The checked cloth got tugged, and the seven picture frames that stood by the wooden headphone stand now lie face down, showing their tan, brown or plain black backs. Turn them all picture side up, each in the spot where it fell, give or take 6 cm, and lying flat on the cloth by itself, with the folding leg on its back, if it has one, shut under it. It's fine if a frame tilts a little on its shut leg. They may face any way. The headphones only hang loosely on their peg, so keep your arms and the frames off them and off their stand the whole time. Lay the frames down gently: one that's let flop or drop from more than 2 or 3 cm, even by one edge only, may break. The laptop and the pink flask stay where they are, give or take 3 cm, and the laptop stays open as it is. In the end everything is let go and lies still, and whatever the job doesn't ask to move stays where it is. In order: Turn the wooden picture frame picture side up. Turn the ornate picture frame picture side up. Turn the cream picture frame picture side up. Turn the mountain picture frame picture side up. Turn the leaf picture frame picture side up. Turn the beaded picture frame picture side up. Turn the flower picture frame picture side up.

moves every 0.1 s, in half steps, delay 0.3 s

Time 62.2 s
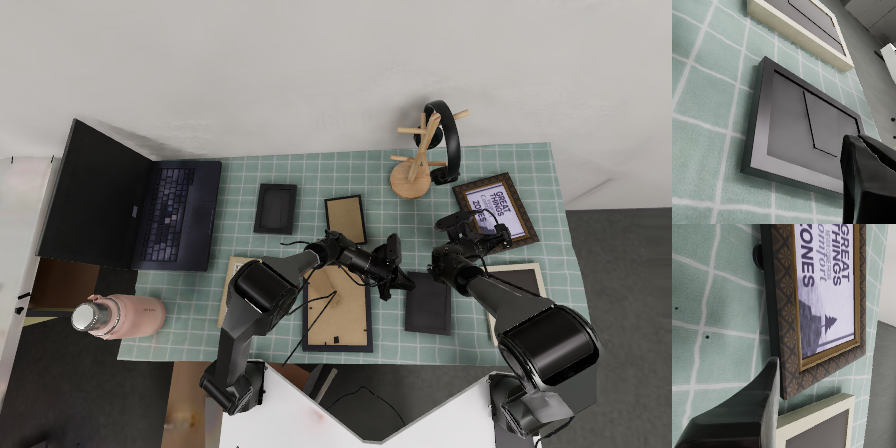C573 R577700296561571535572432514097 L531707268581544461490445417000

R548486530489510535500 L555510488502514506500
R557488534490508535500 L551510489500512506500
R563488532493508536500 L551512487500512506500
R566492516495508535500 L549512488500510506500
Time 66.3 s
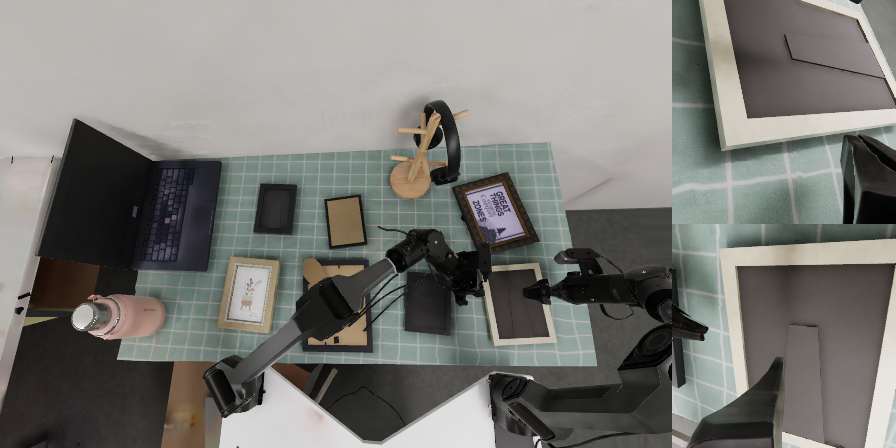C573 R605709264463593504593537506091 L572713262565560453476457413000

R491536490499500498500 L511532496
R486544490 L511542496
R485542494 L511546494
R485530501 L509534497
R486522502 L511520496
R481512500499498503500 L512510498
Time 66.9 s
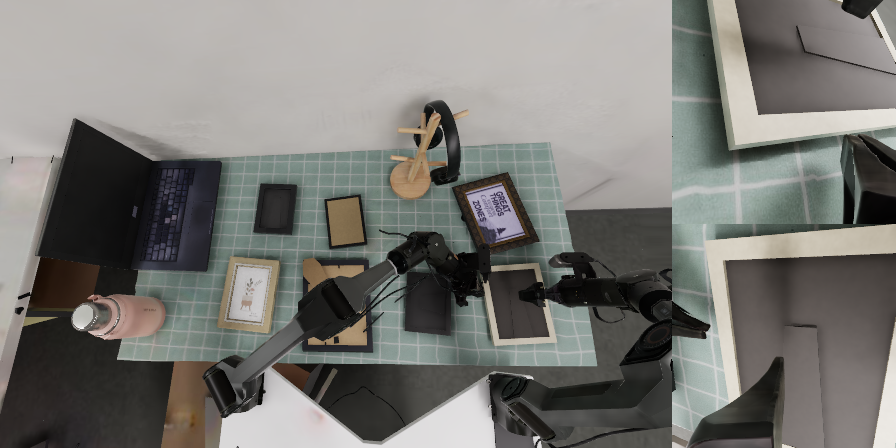C573 R604715262464593504593536504091 L573719262565561454477458412000

R476508497 L509506497
R477506495 L504506494
R473506494497496505500 L504506492
R470504493496496508500 L506506492
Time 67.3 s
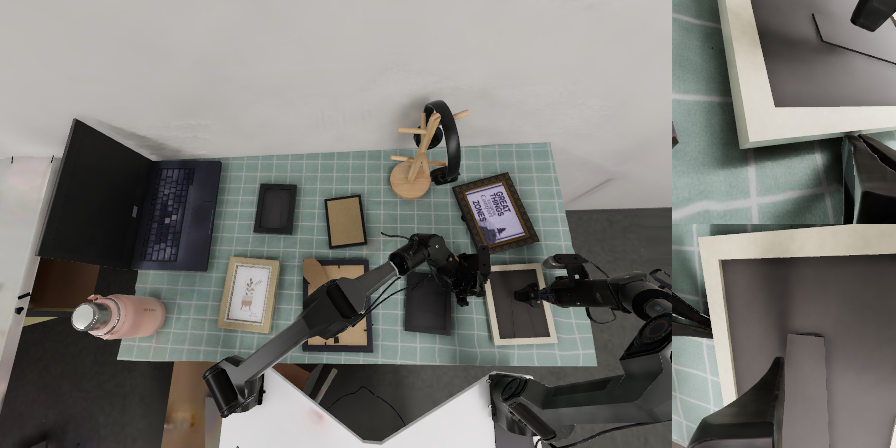C573 R603717263464593504593536504090 L576721263566560455477459412000

R468504494496494508500 L505506490
R466500492496494508500 L503506491
R463494491496494508500 L503506489
R461492492496496508500 L503506489
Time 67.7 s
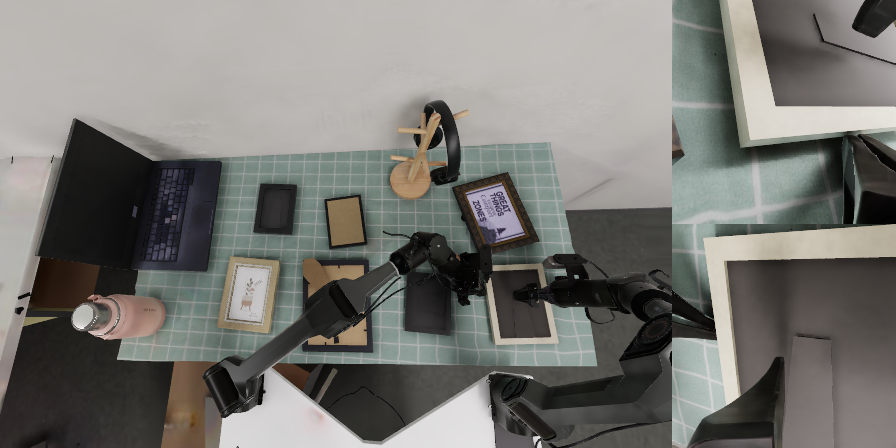C573 R603717263465593505594535504090 L576721263565560454476458412000

R461492492496496508500 L503506489
R461492492497496509500 L503506489
R461492492496496512500 L503506489
R461492492496496512500 L503506491
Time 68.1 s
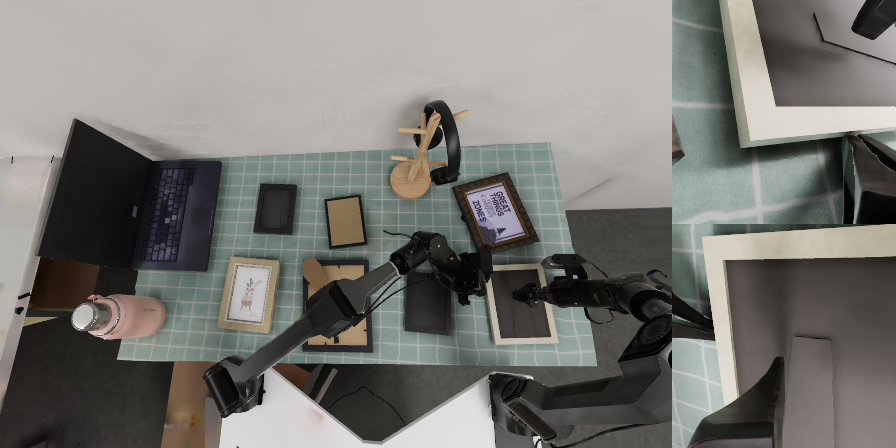C573 R603717263467594505594533505090 L576721263565560454476458412000

R463490491496496512500 L503506491
R463490491496496512500 L503506491
R463492491496496512500 L501504491
R465494489494498513500 L504504492
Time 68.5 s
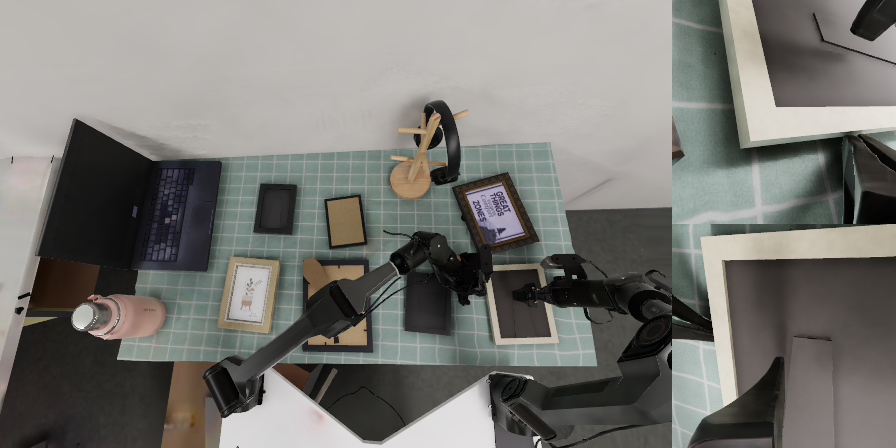C573 R603717263467594506594532505090 L576721263565560454476458412000

R467496488494498513500 L504506492
R467496488494498513500 L504506492
R467496488494498513500 L504504492
R467496488494498513500 L504504492
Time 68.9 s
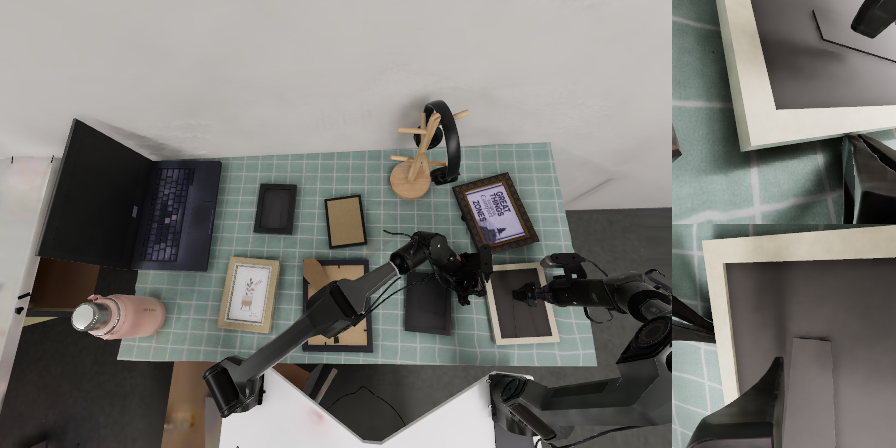C573 R603717264468594506595532505091 L576721263565560453476458412000

R467496488494498513500 L504506492
R467496488494498513500 L504506492
R467496488494498513500 L504506492
R467496488494498513500 L504506492
R467496488494498513500 L504506492
R467494488494498513500 L501504489
R467490488495498510500 L498506486
R467484488496500508495 L500506487
R471478489499500504495 L503506491
R469470489502502499493 L504504494
